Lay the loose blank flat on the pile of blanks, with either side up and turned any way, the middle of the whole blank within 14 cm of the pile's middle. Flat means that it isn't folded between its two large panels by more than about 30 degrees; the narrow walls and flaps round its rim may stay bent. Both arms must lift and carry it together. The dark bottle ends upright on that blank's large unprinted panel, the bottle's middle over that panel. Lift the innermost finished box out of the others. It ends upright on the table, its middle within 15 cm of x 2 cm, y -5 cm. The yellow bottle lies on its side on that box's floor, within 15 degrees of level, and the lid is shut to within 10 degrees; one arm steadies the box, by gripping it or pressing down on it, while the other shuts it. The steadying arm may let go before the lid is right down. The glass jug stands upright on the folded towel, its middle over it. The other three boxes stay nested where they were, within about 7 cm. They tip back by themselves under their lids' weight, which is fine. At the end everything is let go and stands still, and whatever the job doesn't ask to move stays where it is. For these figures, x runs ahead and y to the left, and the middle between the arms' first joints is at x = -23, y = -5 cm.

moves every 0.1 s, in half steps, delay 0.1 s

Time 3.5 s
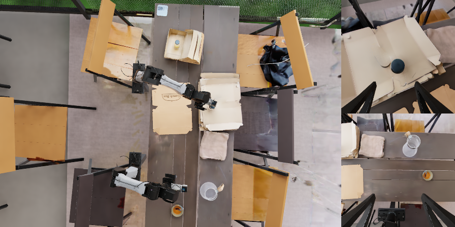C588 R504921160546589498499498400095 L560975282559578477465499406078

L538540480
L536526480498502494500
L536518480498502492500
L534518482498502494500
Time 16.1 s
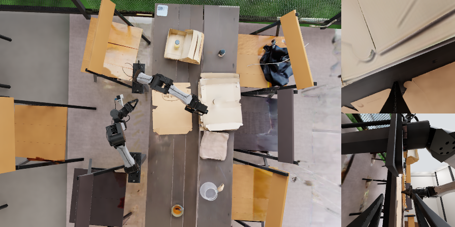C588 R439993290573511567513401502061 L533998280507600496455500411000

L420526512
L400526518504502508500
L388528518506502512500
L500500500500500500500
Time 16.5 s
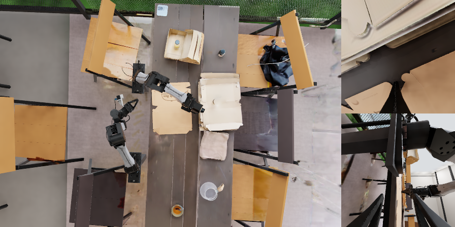C588 R439993290573511567513401502061 L528998281512599494456500410000

L500500500
L512502496
L498504498
L494504500
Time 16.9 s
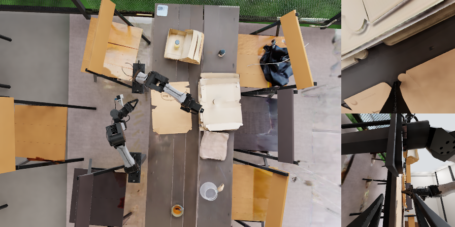C588 R439993290573511567513401502061 L528998281513599494456500410000

L494504500
L496506502504502510500
L496506502508504518500
L498508502514506528500
L494510506516508536500
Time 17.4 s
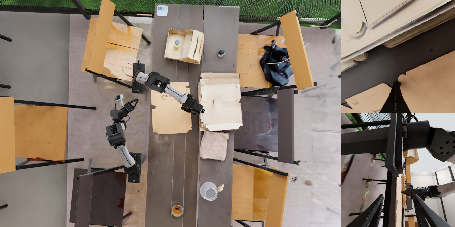C588 R439993290573511567513401502061 L529998280509599496456500410000

L482514514516508536500
L470520518514506532500
L458518520510504524500
L456520518508504518500
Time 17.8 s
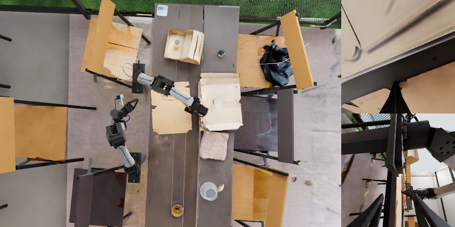C588 R439993290573511567513401502061 L531998280499600501454501411000

L456524518506504516500
L456524518506504516500
L452524518506504516500
L446524520506504516500
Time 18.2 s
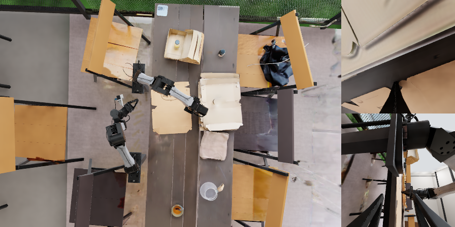C588 R439993290573511567513401502061 L531998280498600502454501411000

L440524520506504516500
L436524520506504518500
L438524520506502518500
L500500500500500500500
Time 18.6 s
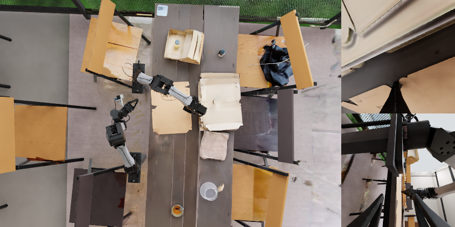C588 R439993290573511567513401502061 L529998281499600501454501411000

L500500500
hold
L496502498
L496504500
